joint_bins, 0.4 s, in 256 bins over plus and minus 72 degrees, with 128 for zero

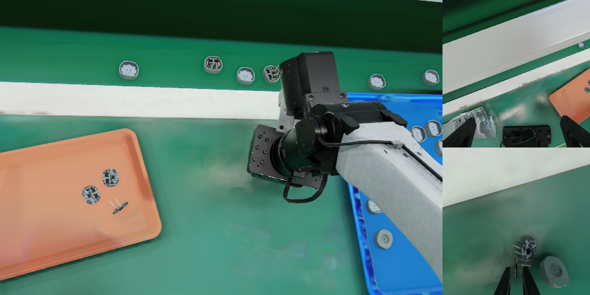R joints 25 98 59 -41 3 19, 298 -183 27, 16 2 -99, 9 -100 0, 15. L joints 22 62 90 -92 11 20, 189 353 302, 47 -1 -88, 0 -100 1, 94. Camera 0 1 705, 40 -15 -90, 25 -93 26

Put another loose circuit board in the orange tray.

128 128 128 128 128 128 0 128 128 128 128 128 128 255
